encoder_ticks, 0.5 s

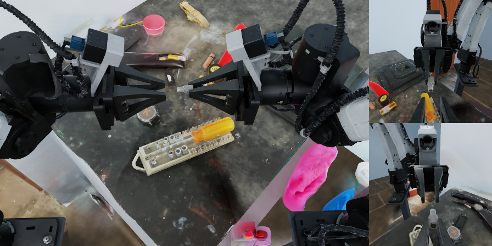R joints 30 82 19 59 -60 -2, 194 -33 190, 1 100 -4, 100 -1 -3, 11. L joints -32 81 17 62 55 0, 190 28 194, 5 -100 -2, -100 -5 2, 20. Camera -85 -1 569, 50 -3 -87, -3 -100 2
2387,2983,2261,2723,1370,2025,11,1681,2969,2245,2748,2673,2053,20

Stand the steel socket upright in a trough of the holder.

2385,2971,2258,2737,1363,2025,0,1679,2982,2236,2789,2664,2048,20
